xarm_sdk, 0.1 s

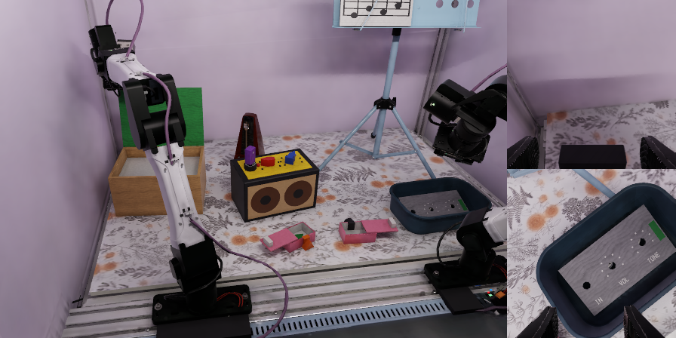R 166 -292 234, 61 -26 -75, -54 -83 -15, 33. L 571 463 313, 88 -10 -45, -11 -99 1, 54. Camera -568 289 688, 84 -13 -52, -15 -99 1
right.set_servo_cartesian([166.4, -291.7, 234.1, -168.6, -40.1, -40.4])
right.set_gripper_position(304)
left.set_servo_cartesian([571.2, 462.7, 312.5, 178.5, -62.9, -4.8])
left.set_gripper_position(487)

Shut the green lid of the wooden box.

right.set_servo_cartesian([166.5, -291.5, 234.2, -168.5, -40.1, -40.3])
right.set_gripper_position(308)
left.set_servo_cartesian([570.6, 464.2, 314.4, 178.7, -63.1, -5.3])
left.set_gripper_position(495)
